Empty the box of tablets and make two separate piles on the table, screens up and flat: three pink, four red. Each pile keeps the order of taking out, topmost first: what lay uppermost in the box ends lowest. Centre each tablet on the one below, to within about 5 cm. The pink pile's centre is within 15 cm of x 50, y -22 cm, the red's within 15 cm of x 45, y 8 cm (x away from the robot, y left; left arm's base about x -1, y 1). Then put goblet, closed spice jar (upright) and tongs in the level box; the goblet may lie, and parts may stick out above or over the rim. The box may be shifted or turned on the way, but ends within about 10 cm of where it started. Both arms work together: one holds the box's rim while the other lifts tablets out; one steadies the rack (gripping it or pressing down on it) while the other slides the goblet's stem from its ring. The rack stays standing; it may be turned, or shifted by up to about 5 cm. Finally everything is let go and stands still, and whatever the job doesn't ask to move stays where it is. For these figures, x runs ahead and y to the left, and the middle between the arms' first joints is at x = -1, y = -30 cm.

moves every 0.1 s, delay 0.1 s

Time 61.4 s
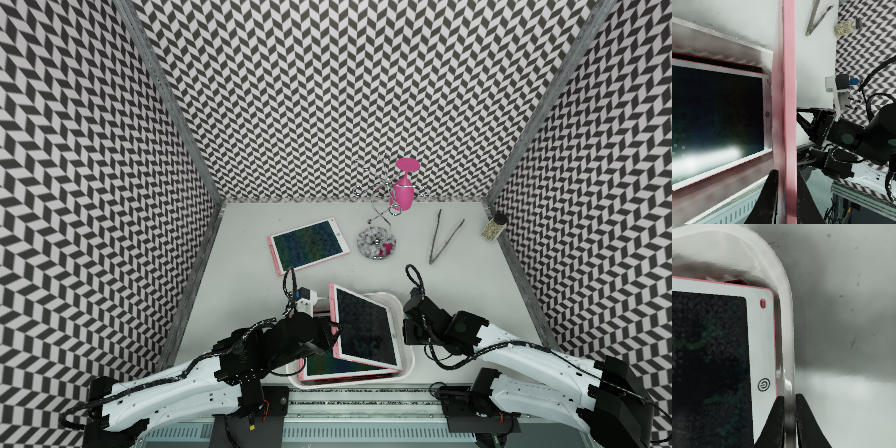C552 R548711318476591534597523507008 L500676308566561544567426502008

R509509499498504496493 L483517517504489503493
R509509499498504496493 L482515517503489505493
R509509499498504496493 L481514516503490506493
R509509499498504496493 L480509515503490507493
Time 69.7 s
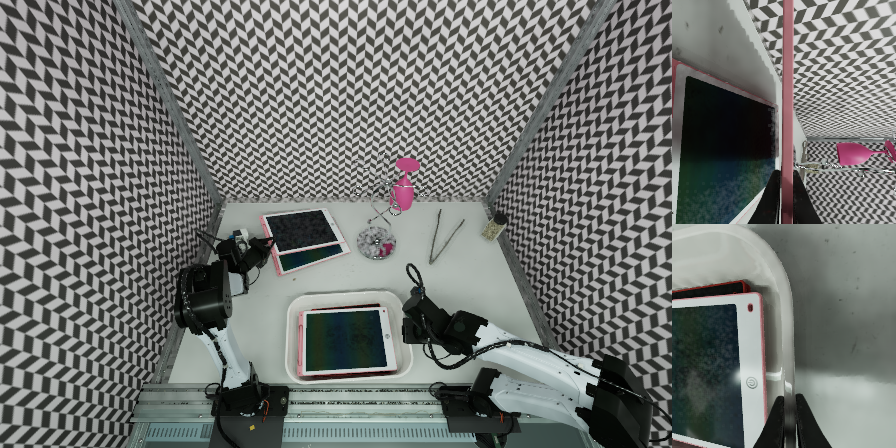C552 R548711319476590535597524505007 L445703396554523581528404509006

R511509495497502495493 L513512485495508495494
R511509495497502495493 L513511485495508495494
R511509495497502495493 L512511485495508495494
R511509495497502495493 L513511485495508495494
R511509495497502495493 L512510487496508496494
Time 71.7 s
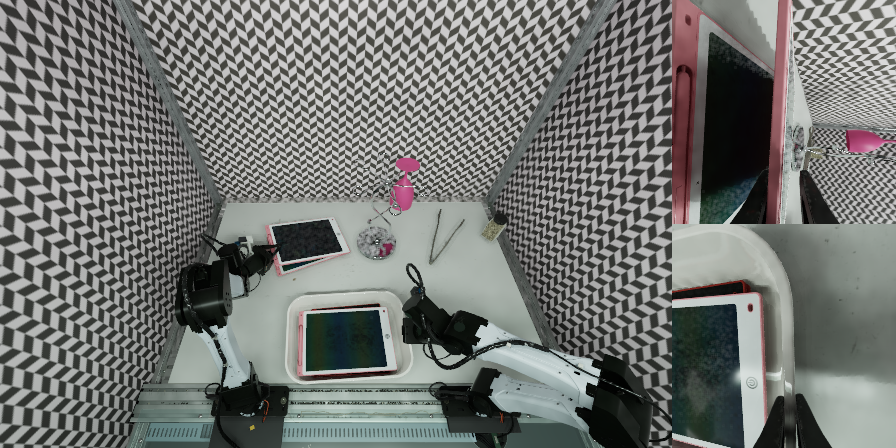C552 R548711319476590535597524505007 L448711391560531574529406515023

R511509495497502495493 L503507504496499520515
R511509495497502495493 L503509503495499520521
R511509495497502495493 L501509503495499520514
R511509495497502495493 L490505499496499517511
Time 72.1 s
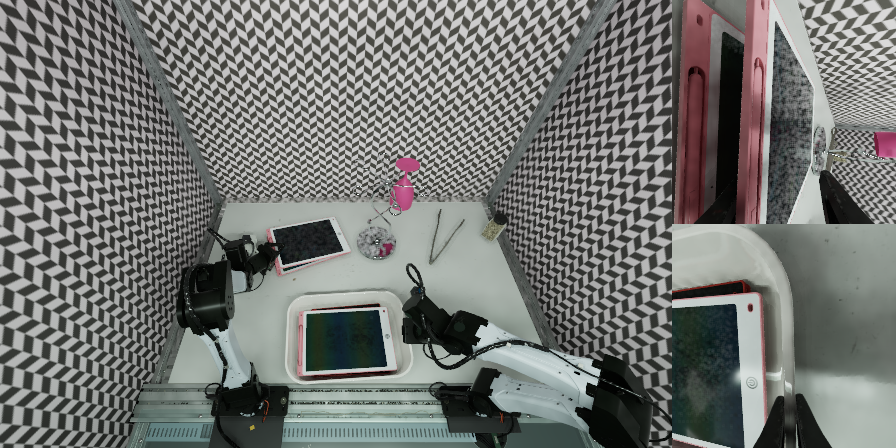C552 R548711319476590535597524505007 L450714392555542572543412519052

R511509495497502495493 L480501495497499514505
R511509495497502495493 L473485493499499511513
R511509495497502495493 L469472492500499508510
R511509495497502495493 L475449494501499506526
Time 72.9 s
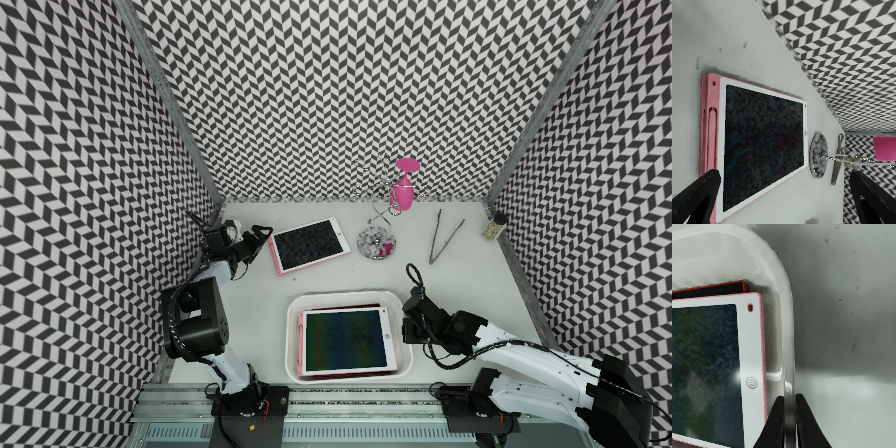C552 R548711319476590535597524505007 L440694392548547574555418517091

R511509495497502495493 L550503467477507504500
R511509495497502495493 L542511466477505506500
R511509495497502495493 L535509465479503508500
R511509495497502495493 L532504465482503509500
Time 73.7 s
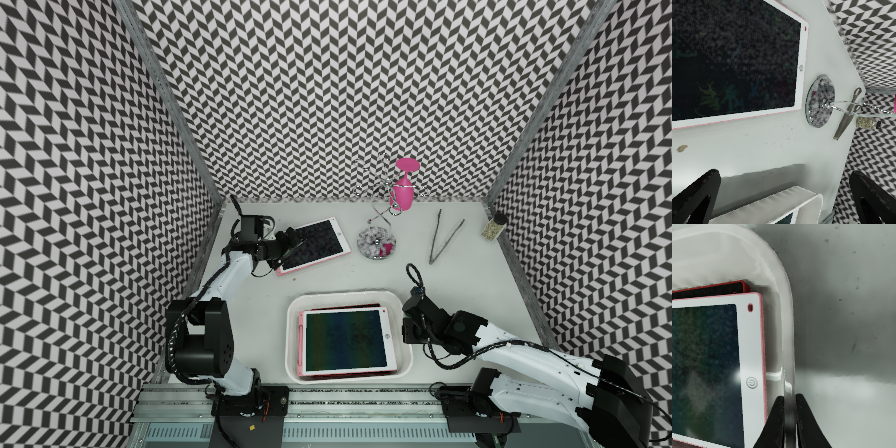C552 R548711319476590535597524505007 L469691376554569548564429529091

R511509495497502495493 L520505454485505513500
R511509495497502495493 L518504452485505514500
R511509495497502495493 L515504452486505515500
R511509495497502495493 L512504450487506516500
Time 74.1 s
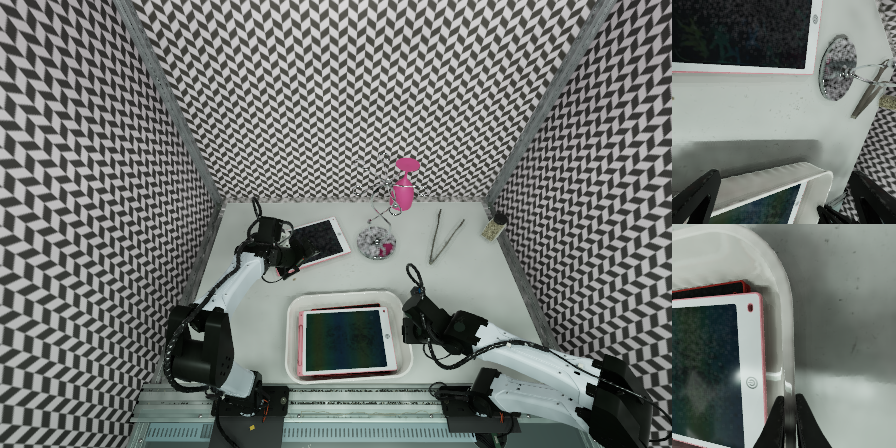C552 R548711319476590535597524505007 L478693365552578535572438531091

R511509495497502495493 L508505448487506517500
R511509495497502495493 L505505448488506518500
R511509495497502495493 L501505446488507519500
R511509495497502495493 L498505445489507520500
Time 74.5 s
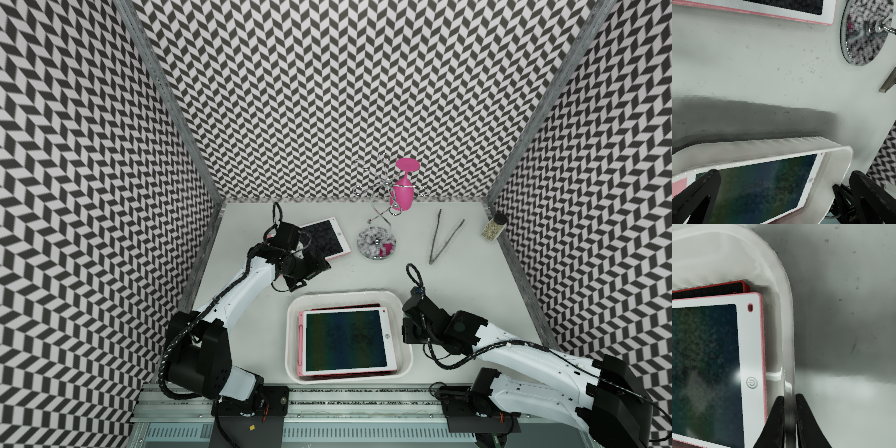C552 R548711319476590535597524505007 L485694352546586522581449529091

R511509495497502495493 L494504449490507519500
R511509495497502495493 L490505448491507520500
R511509495497502495493 L486506447492508522500
R511509495497502495493 L484506451493507521500
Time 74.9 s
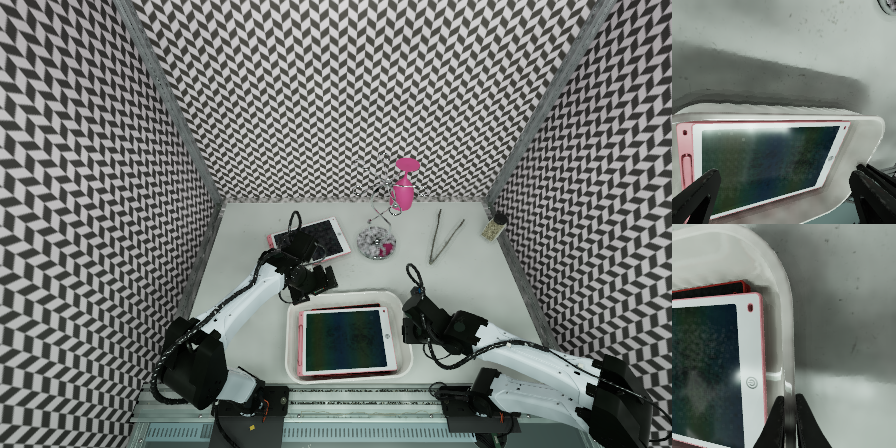C552 R548711319476590535597524505007 L489695339537592512589461523091

R511509495497502495493 L479509449493508522500
R511509495497502495493 L474513451493508523500
R511509495497502495493 L472514453493508523500
R511509495497502495493 L471516461495506520500
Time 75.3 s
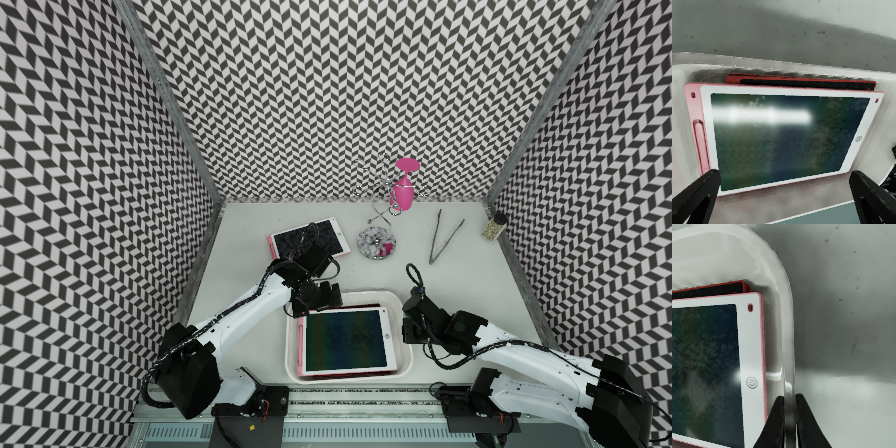C552 R548711319476590535597524505007 L490697327526596505595474515091

R511509495497502495493 L471516470496505518500
R511509495497502495493 L472515475497503516500
R511509495497502495493 L476512479498503514500
R511509495497502495493 L478510481499503513500
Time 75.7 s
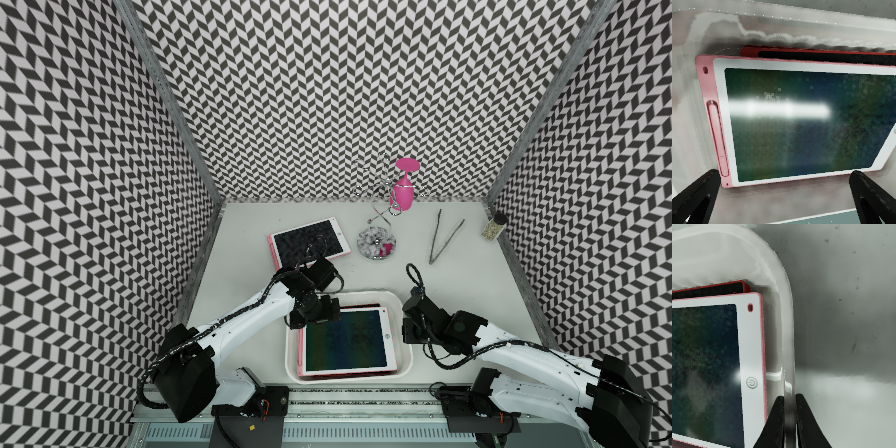C552 R548711319476590535597524505007 L487701321518598501598482511091

R511509495497502495493 L478508483499503512500
R511509495497502495493 L480507486500503511500
R511509495497502495493 L480507486500503511500
R511509495497502495493 L480507486500503511500
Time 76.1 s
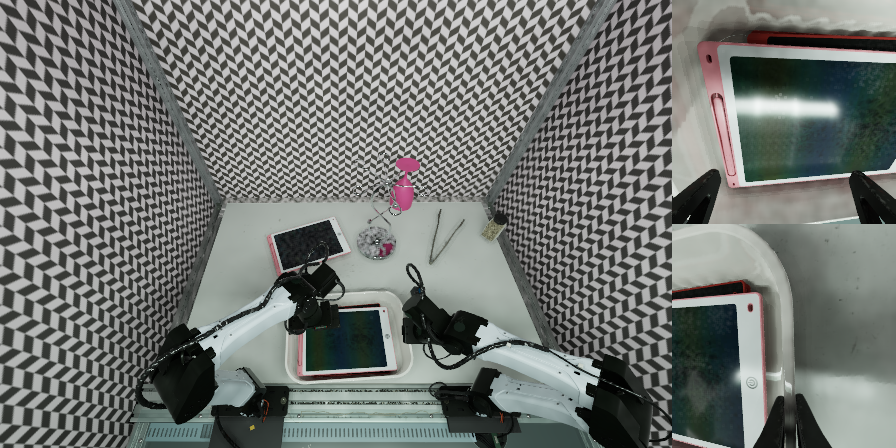C552 R548711319476590535597524505007 L486704318514599500599486509091

R511509495497502495493 L481505487500502510500
R511509495497502495493 L481503490500502510500
R511509495497502495493 L482501491500501509500
R511509495497502495493 L482500492500501509500
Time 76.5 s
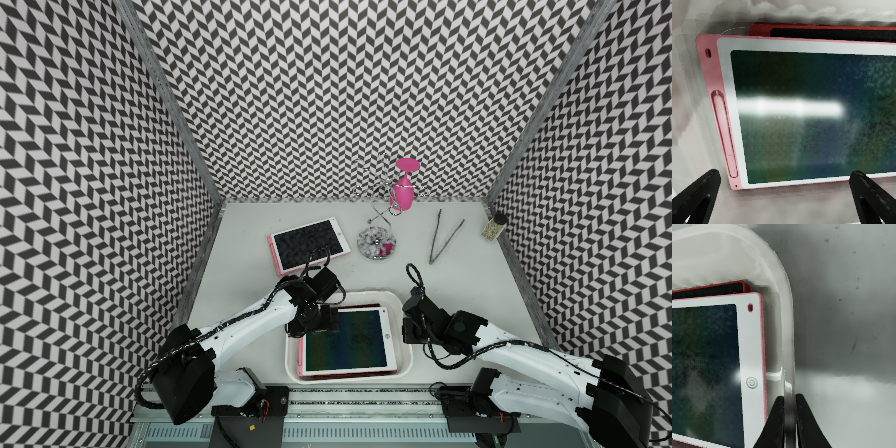C552 R548711319476590535597524505007 L485706317512599500599488507091

R511509495497502495493 L482500491500501509500
R511509495497502495493 L482500491499502509500
R511509495497502495493 L483500491499501508500
R511509495497502495493 L486501492498501507500
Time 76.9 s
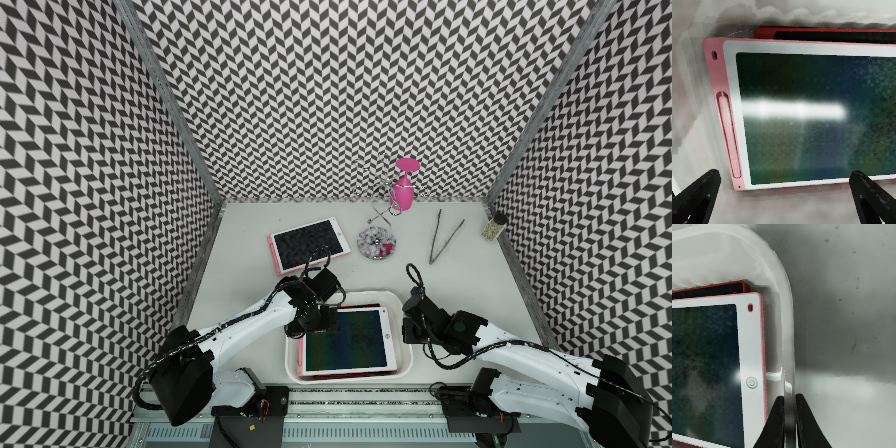C552 R548711319476590535597524505007 L484705316509600501599490507091

R511509495497502495493 L490501493498501505500
R511509495497502495493 L494501495498501503500
R511509495497502495493 L497501498
R511509495497502495493
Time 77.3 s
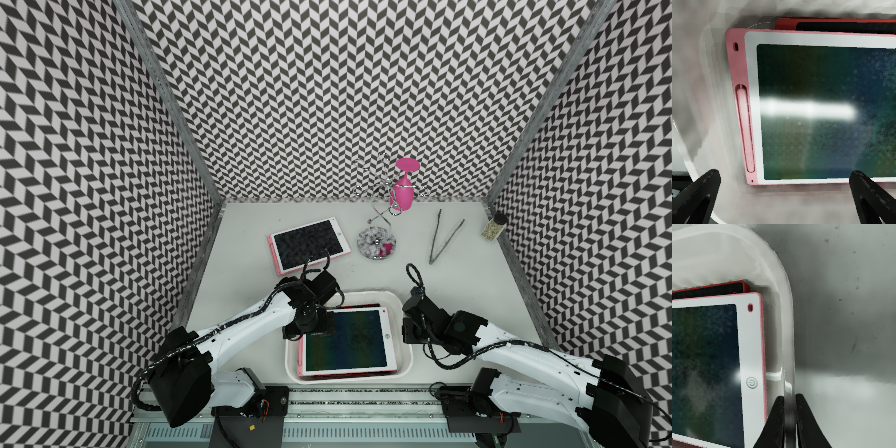C552 R548711319476590535597524505007 L481705315504600500600496507091

R511509495497502495493
R511509495497502495493
R511509495497502495493
R511509495497502495493 L500511500
R511509495497502495493 L499521500
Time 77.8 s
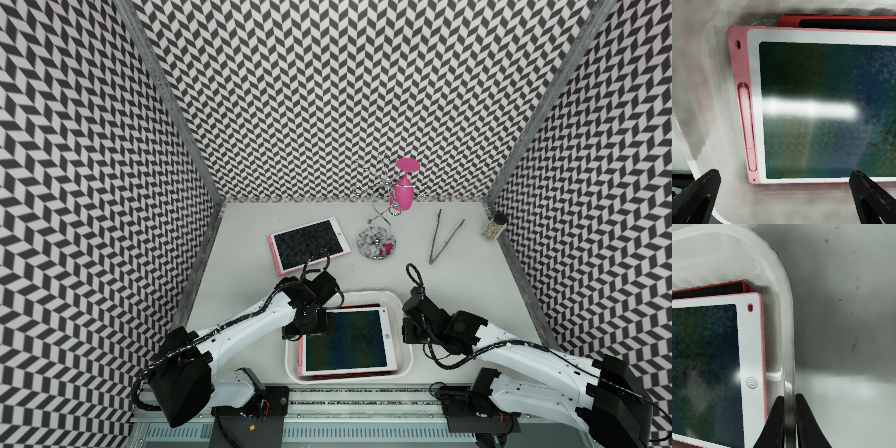C552 R548711319476590535597524505007 L481706314504600500600496506091

R511509495497502495493 L500520501
R511509495497502495493 L504518504
R511509495497502495493 L506516507502500497500
R511509495497502495493 L505519506
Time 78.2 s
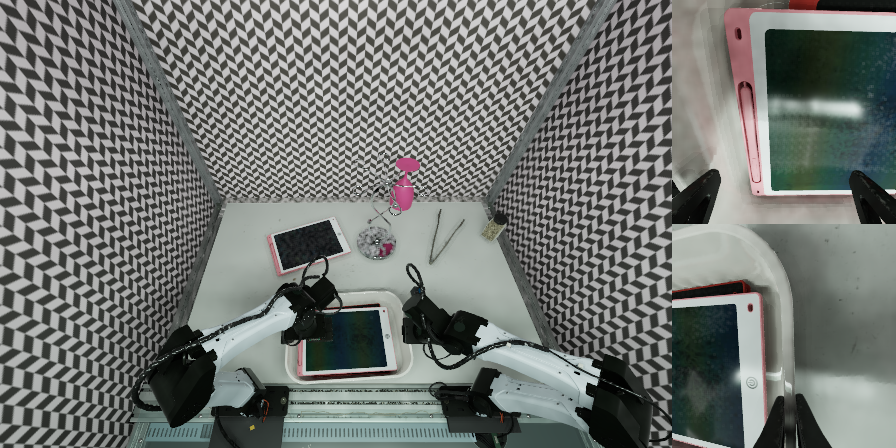C552 R548711319476590535597524505007 L479712313503600498600497505091

R511509495497502495493 L504515505
R511509495497502495493 L505512506
R511509495497502495493 L505510506
R511509495497502495493 L504511505
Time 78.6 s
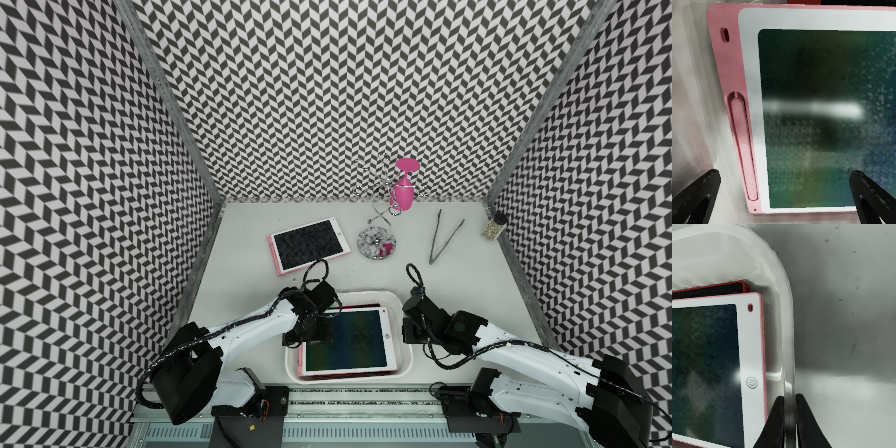C552 R548711319476590535597524505007 L479716313503600499600497505091

R511509495497502495493 L503512504
R511509495497502495493 L503512504
R511509495497502495493 L503511504
R511509495497502495493 L503508504
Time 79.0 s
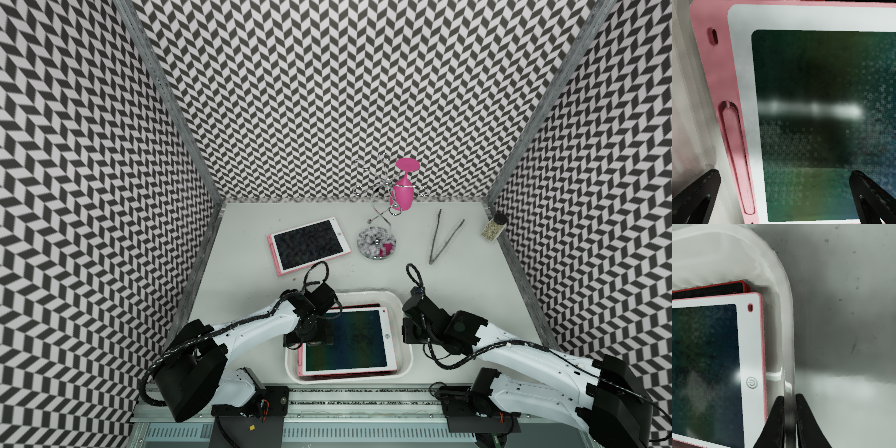C552 R548711319476590535597524505007 L480719313504600499600496505091

R511509495497502495493 L502506503
R511509495497502495493 L501504503
R511509495497502495493 L500504502
R511509495497502495493 L500503502
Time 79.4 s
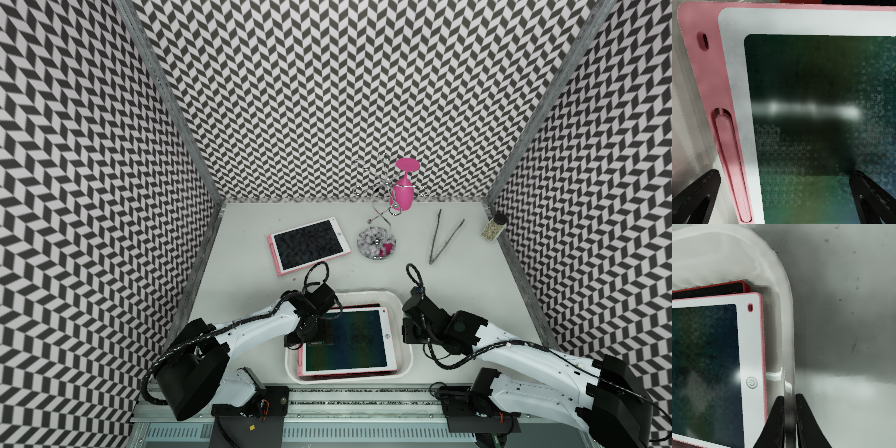C552 R548711319476590535597524505007 L480720313504600500600496505091

R511509495497502495493 L500503502
R511509495497502495493 L500503501
R511509495497502495493 L500502500
R511509495497502495493
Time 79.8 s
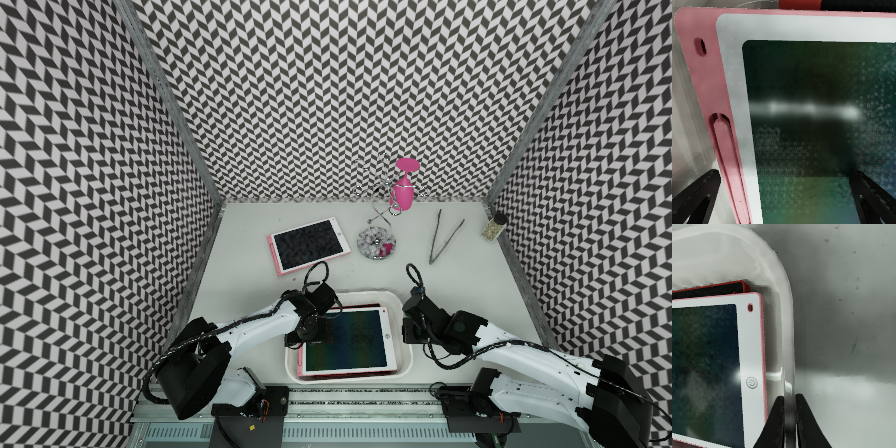C552 R548711319476590535597524505007 L480720314505600500600495505091

R511509495497502495493
R511509495497502495493
R511509495497502495493
R511509495497502495493
R511509495497502495493
R511509495497502495493 L499501499499499502500
R511509495497502495493 L501500500500499501500
R511509495497502495493 L503499501
R511509495497502495493 L507498499500505499500
R511509495497502495493 L510498498500511497500
R511509495497502495493 L512497496500517495500
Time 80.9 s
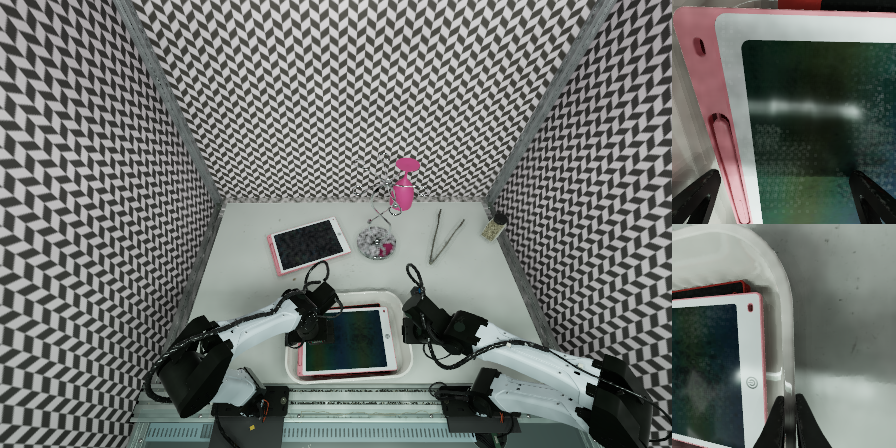C552 R548711319476590535597524505007 L480720314504600499600496504091

R511509495497502495493 L514497493500521493500
R511509495497502495493 L514496490500523493500
R511509495497502495493 L515495489499523492500
R511509495497502495493 L515495490499520492500
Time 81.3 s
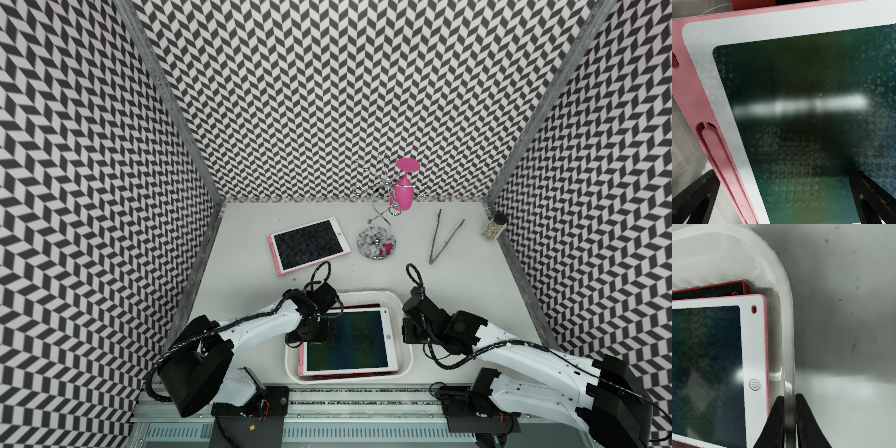C552 R548711319476590535597524505007 L482720314506600498599494489091

R511509495497502495493 L516494490499519491500
R511509495497502495493 L517493491499519491500
R511509495497502495493 L517492491499518491500
R511509495497502495493 L517492493500514492500
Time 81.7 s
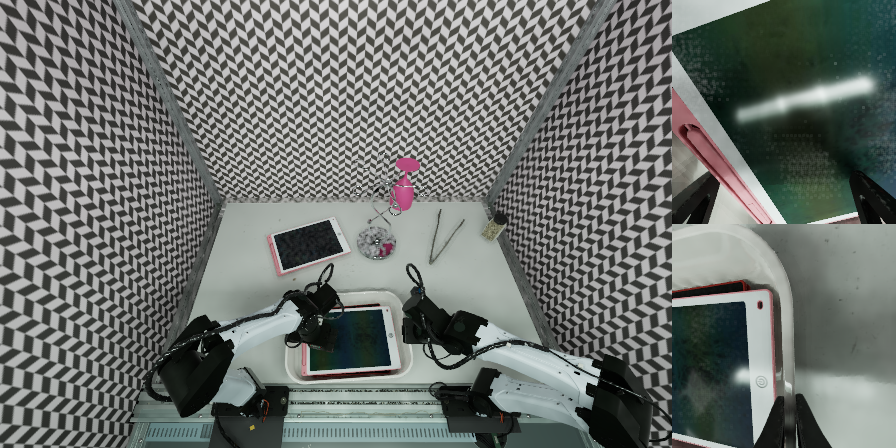C552 R548711319476590535597524505007 L483721312508600495597491476091

R511509495497502495493 L518492495500510492500
R511509495497502495493 L519492496500508491500
R511509495497502495493 L519492496500507491500
R511509495497502495493 L519492496500507491500
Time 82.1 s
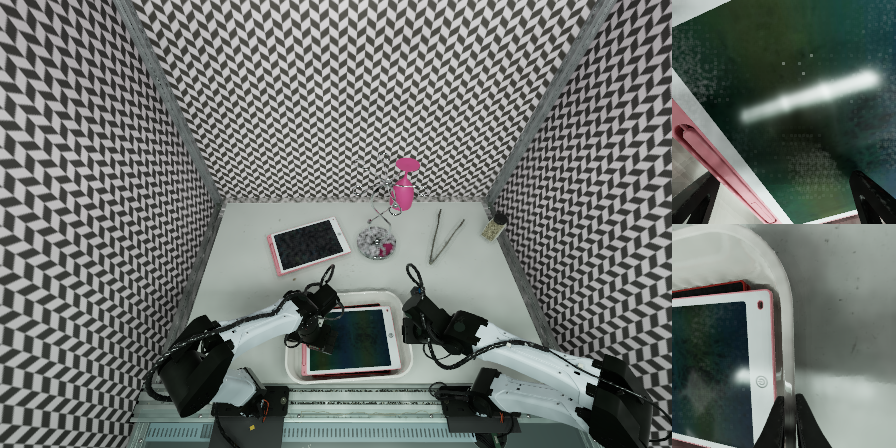C552 R548711319476590535597524505007 L482721311507600494595491470091

R510509495497502495493 L519492496500507491500
R510508495497502496493 L519492496500507491500
R510508495497502496493 L518492496500506491500
R510508495497502496493 L518492497499506491500
R510508495497502496493 L518492497499506491500
R510508495497502496493 L518492497500506491500
R510508495497502496493 L518492497499505491500
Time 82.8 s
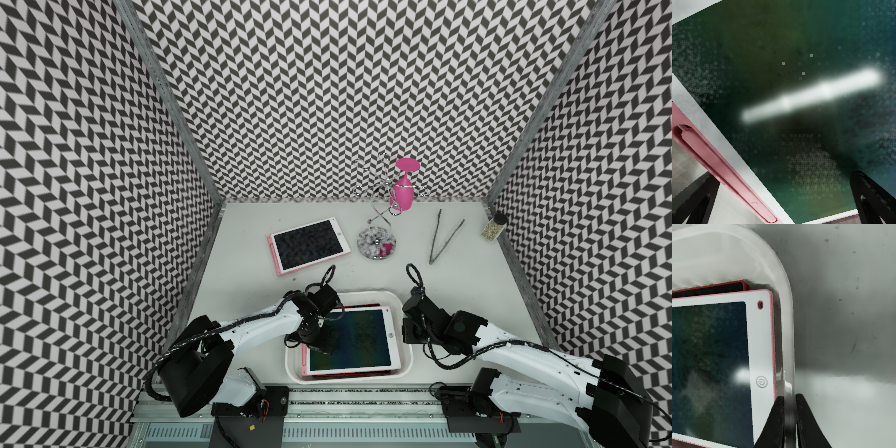C552 R548711319476590535597524505007 L482721311507600494594492468091

R510508495497502495493 L518492497499504491500
R510508495497502495493 L518492497499504491500
R510508495497502496493 L518492497499504491500
R510507495497502496493 L518492497499504491500
R510507495497502496493 L518492497499504491500
R510508495497502496493 L518492498499504491500
R510508495497502496493 L518492497499504491500
R510508495497502496493 L518492497499504491500
R510508495497502495493 L517491498500503492500
R510508495497502495493 L516490498501501493500
R510508495497502496493 L518486504506499492500
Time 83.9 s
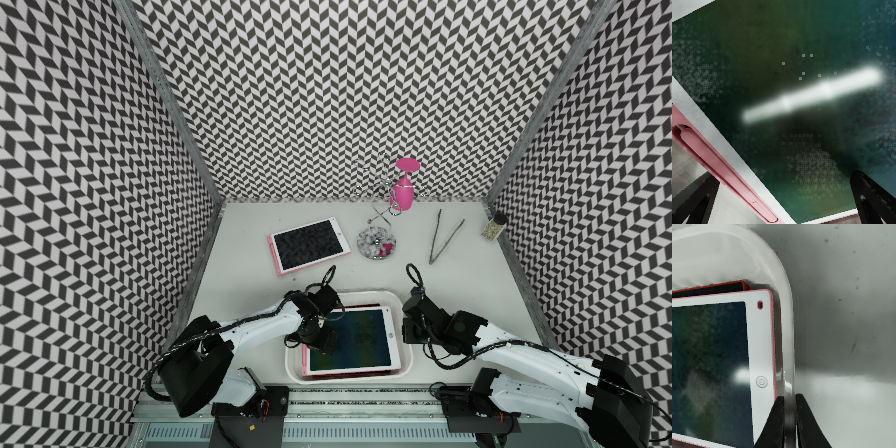C552 R548711319476590535597524505007 L482720311507600494594492467092

R509507495497501496493 L520482511511496491500
R509507495497501496493 L520479515518493489500
R509507495497501496493 L521477519523491488500
R509507495497501497493 L521477517526491485500
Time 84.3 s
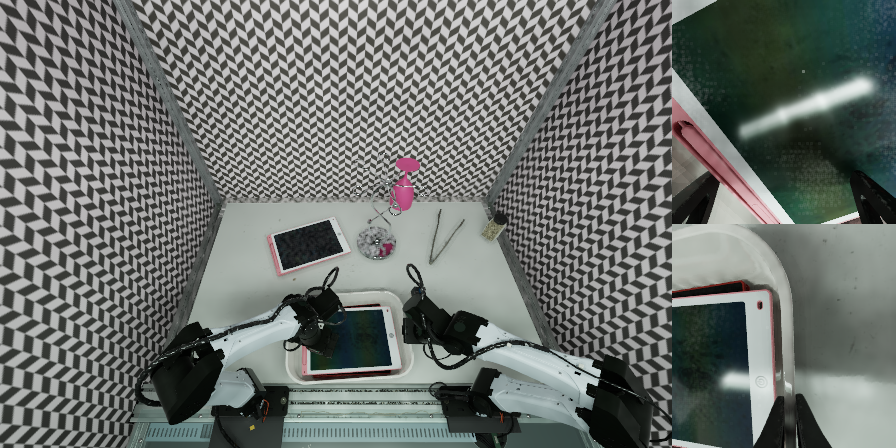C552 R548711319476590535597524505008 L483718310506600500593495465092

R509507495497501497493 L522477517527491484500
R509507495497501496493 L521477517528490482500
R509508495497501496493 L521476519528489481500
R509508495497501496493 L521474521529488479500
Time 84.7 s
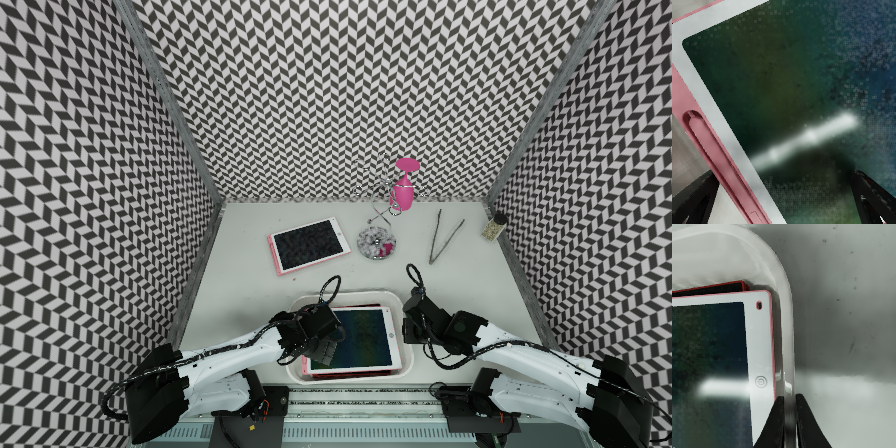C552 R548711319476590535597524505008 L483714309511597521593498463092

R509508495497501496493 L521472522530487478500
R509508495497501496493 L521472522529485476500
R509507495497501496493 L520471521527484474500
R509507495497501496493 L520473516521482472500
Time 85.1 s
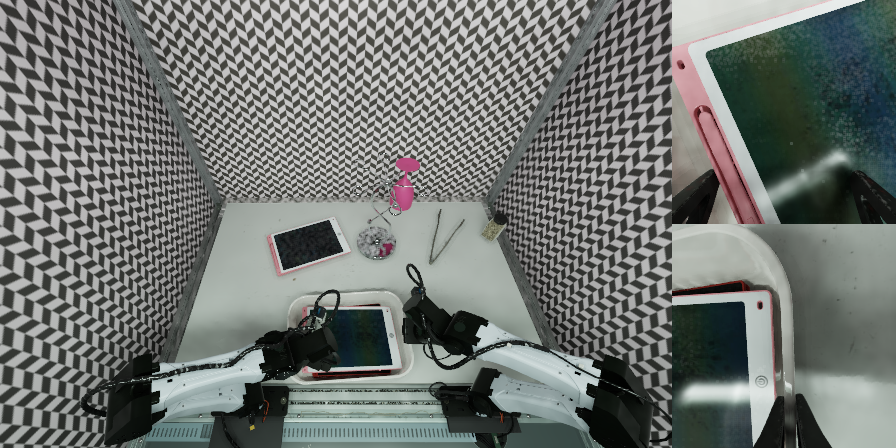C552 R548711319476590535597524505008 L484711310520587546593498464092

R509507495497501496493 L520474511517482471500
R509507495497501496493 L517474509510481471500
R509507495497501496493 L514474509506480471500
R508507495497501496493 L518465511502478469500
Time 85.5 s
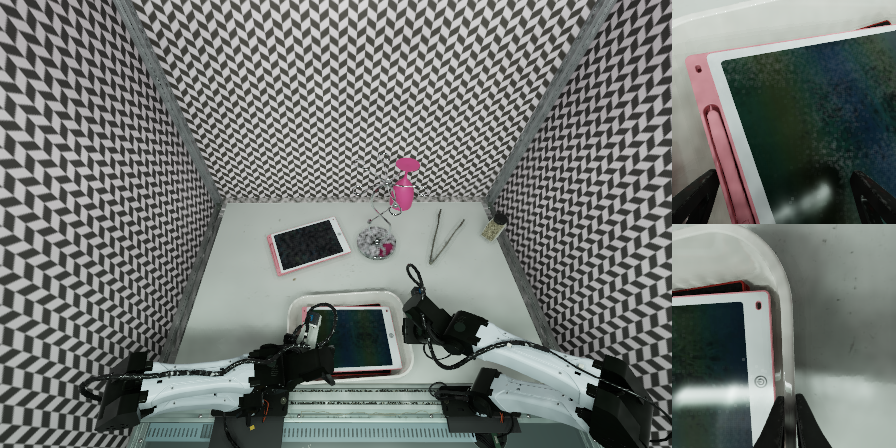C552 R548711319476590535597524505008 L484708310525577559595491471092

R508507495497501496493 L521459512500477468500
R508507495497501497493 L524453513498477467500
R508507496497501497493 L527447514497478465500
R508507495497501497493 L529449512495481464500
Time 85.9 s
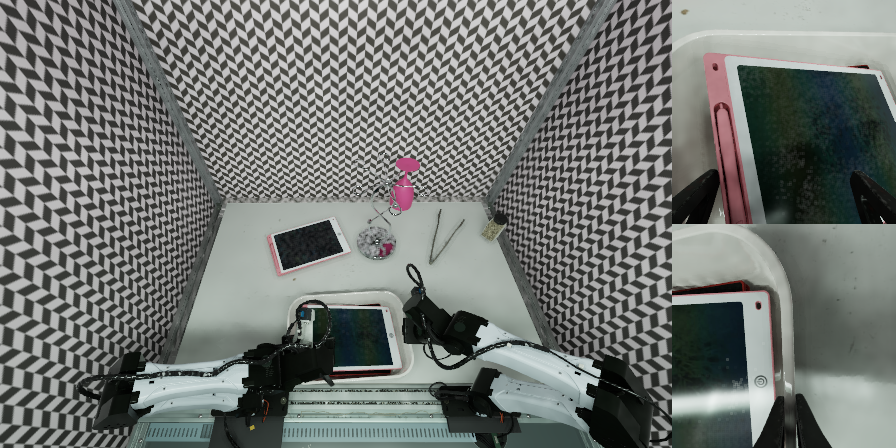C552 R548711319476590535597524505008 L486701311529572563596474486092

R508507495497501497493 L530451509493484464500
R508507495497501497493 L536454502489492464500
R508507495497501497493 L541455496487500464500
R508507495497501497493 L524458506492497469500
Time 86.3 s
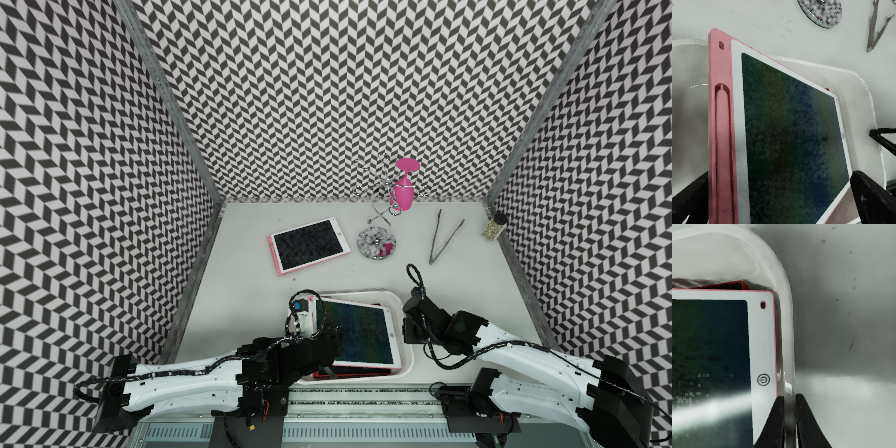C552 R549711319476590536597523505008 L493691311541569560588452495092

R508507495497501497493 L503462520497489476500
R508508495497501496493 L501471517498492482472
R508508495497501496493 L507478508497498486472
R508507495497501497493 L507485506496501488468
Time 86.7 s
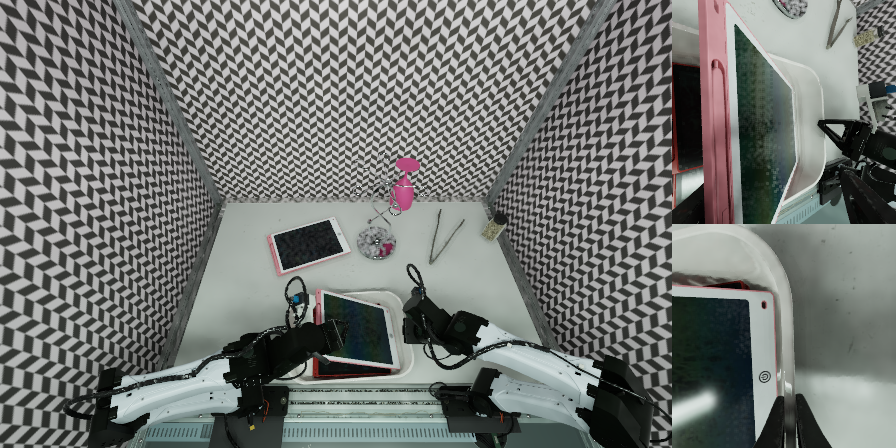C552 R549711319476590536597523505008 L498683311556564553576435499078

R508507495497501497493 L503488509496500489481
R508507495497501497493 L496494516498495491472
R508508495497501497493 L492500520499492495481
R508507495497501497493 L489506520501491498473
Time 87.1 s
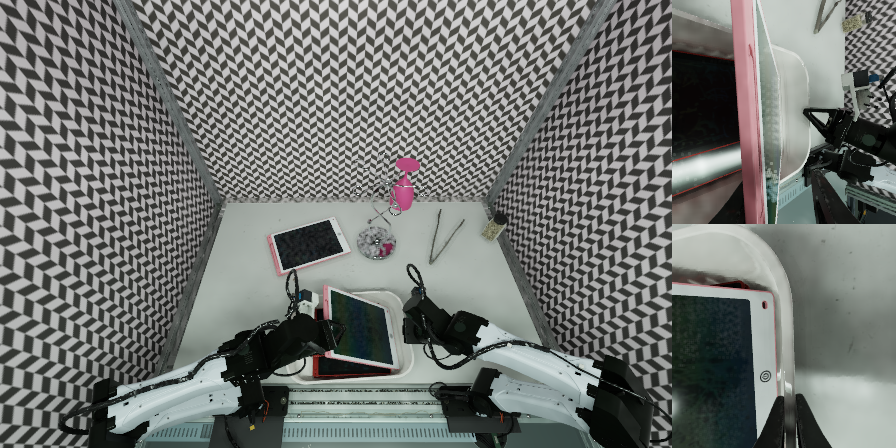C552 R549711319476590536597523505008 L500681310566561544569428498032

R508508495497501497493 L487509520501490500482
R508508495497501496493 L487510517502490500481
R508508495497501496493 L486510516502491500489
R508508495497501497493 L484510515502490500493
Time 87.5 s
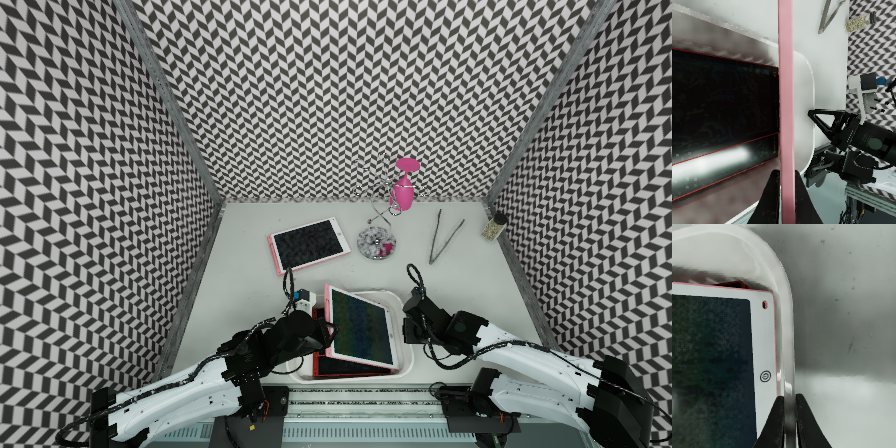C552 R549711319477590536597523504008 L498684311565562543569427500007

R507507495497501497493 L483510516503490501494
R507507495497500497493 L483509514502491503494
R507507495497500497493 L482507512501491505494
R507507495497500497493 L481503511501491506494
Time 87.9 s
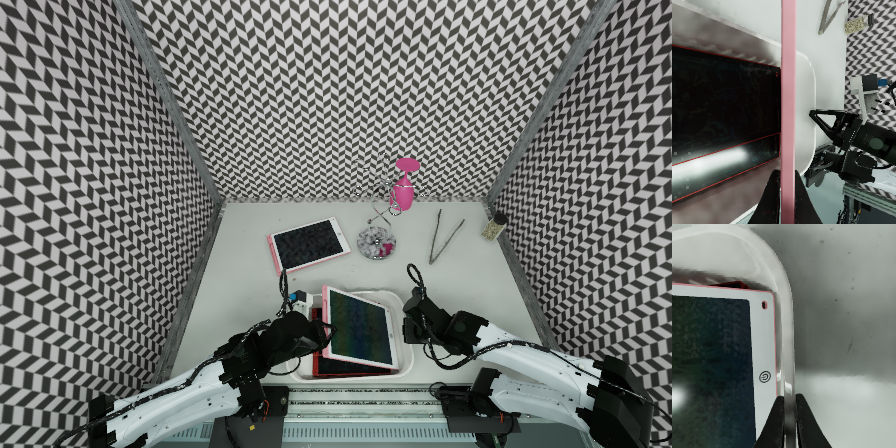C552 R549711320477590536597523504008 L497685311567561543567426500006

R507507495497500497493 L479499510501491506494
R507507495497500497493 L480490513502490504494
R507507495497500497493 L482483516503489501494
R507507495497500497493 L484485517503489500494
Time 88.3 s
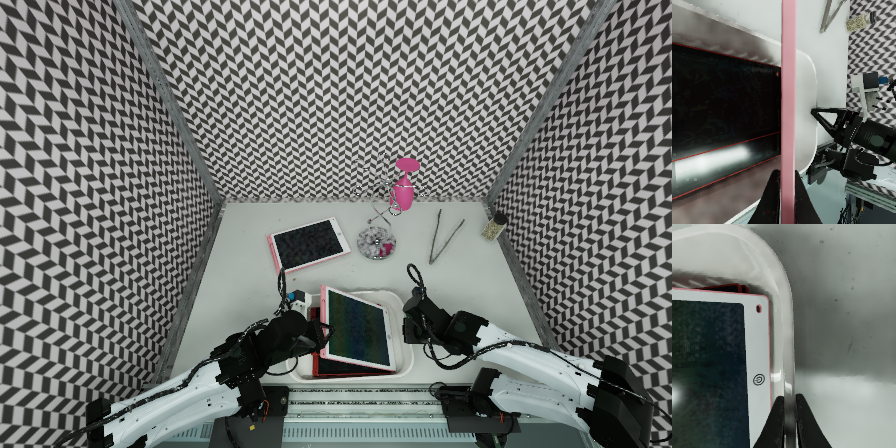C552 R549711320477590536597523504008 L496684310566562542569427500006

R507507495497500497493 L486487517504489500494
R507507495497500497493 L488489517504489500494
R507507495497500497493 L488490517504488499494
R507507495497500497493 L489490517504488499494
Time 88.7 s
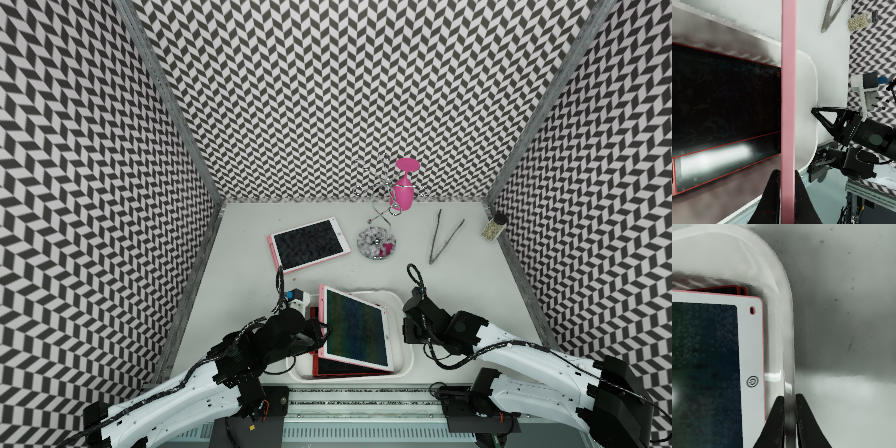C552 R549711320477590536597523504008 L495683310566563542569428500006

R507507495497500497493 L489490517504488499494
R507507495497500497493 L489491517504489499494
R507507495497500497493 L491492516504490499494
R507507495497500497493 L493495512503492500494
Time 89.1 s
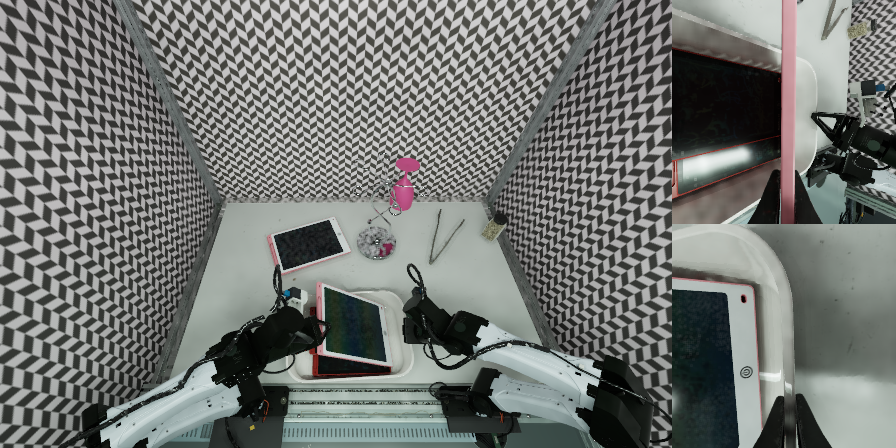C552 R549711320477590536597523504008 L494682312564563544569428501006

R507507495497500497493 L496497509502494500494
R507507495497500497493 L496496509503494500494
R507507495497500497493 L497496508503495500494
R507507495497500497493 L497496508503495500494
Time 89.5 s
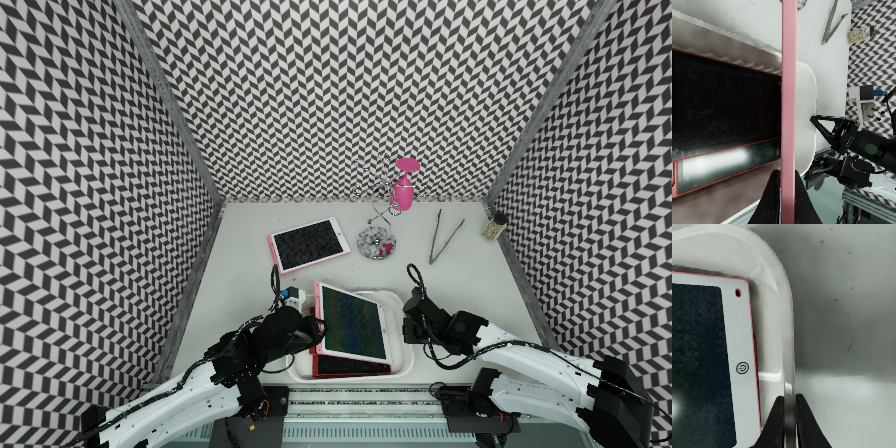C552 R549711320477590536597523504008 L493682312564562545569427504006

R507507495497500497493 L497496508504496500494
R507507495497500497493 L497496508504496500494
R507507495497500497493 L497497507503497500494
R507507495497500497493 L498497506503498500494
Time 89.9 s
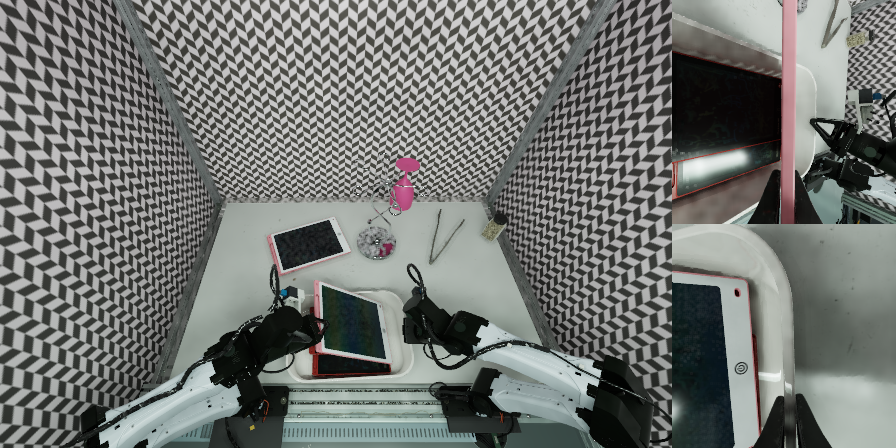C552 R549711320477590536597524504008 L492681313562562548568427504006

R507507495497500497493 L500499502
R507507495497500497493
R507507495497500497493 L502501497
R507507495497500497493 L503502496499503500494
